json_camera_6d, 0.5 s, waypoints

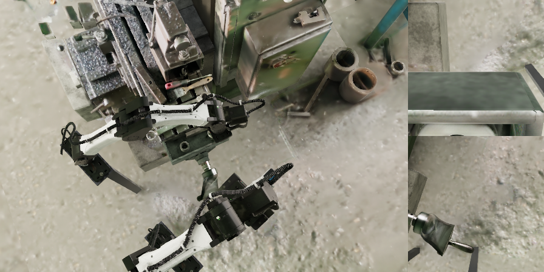R 124 161 976, 32 -9 94, 70 69 -17, 94. L 58 -16 1337, 11 21 97, 41 88 -24, 25. Camera 1290, 0 -26 -97
{"right": {"position": [0.124, 0.161, 0.976], "rotation": [0.640, -0.715, -0.282, 0.700, 0.694, -0.170], "gripper": 0.094}, "left": {"position": [0.058, -0.016, 1.337], "rotation": [0.906, -0.423, -0.012, 0.409, 0.882, -0.236], "gripper": 0.025}}

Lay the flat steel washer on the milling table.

{"right": {"position": [0.124, 0.161, 0.976], "rotation": [0.640, -0.715, -0.282, 0.700, 0.694, -0.170], "gripper": 0.094}, "left": {"position": [0.059, -0.012, 1.348], "rotation": [0.907, -0.421, -0.004, 0.407, 0.881, -0.239], "gripper": 0.024}}
